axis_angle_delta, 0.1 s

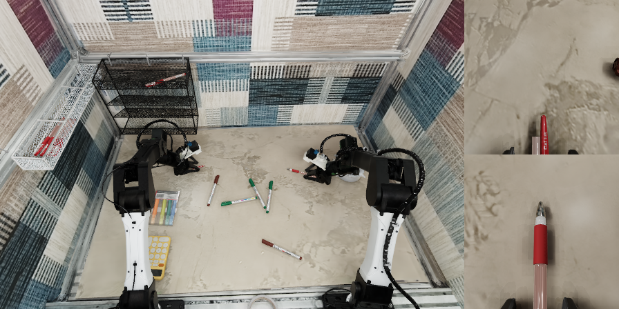R 474 -261 13, 28 69 -67, 92 -39 -1, 32. L 526 202 22, 17 -73 -66, -97 -23 0, 35. Camera -113 56 880, 63 -1 -78, -3 -100 -1

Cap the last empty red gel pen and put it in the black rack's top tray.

right position: 0.1 0.3 -0.3; rotation: -0.87 -0.49 0.00 0.1; gripper: 3.2
left position: -0.1 0.3 -1.1; rotation: 0.58 0.54 0.61 1.7; gripper: 3.6
